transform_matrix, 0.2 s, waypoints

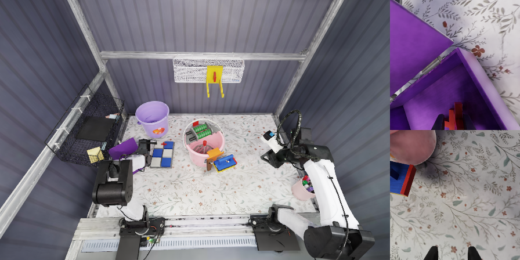R 238 -271 230, 47 34 -81, 56 -83 -3, 28. L 338 389 46, 44 48 -76, 9 -86 -50, 18. Camera -141 71 878, 64 -2 -76, -2 -100 1
right matrix: 0.684 0.558 0.469 0.238 0.441 -0.829 0.343 -0.271 0.580 -0.028 -0.814 0.230; gripper: 0.028
left matrix: 0.894 0.092 0.439 0.338 -0.150 -0.862 0.485 0.389 0.423 -0.499 -0.756 0.046; gripper: 0.018

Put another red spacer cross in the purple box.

right matrix: 0.684 0.560 0.468 0.239 0.443 -0.828 0.345 -0.271 0.580 -0.029 -0.814 0.231
left matrix: 0.889 0.098 0.448 0.339 -0.148 -0.863 0.482 0.389 0.434 -0.495 -0.753 0.052; gripper: 0.019
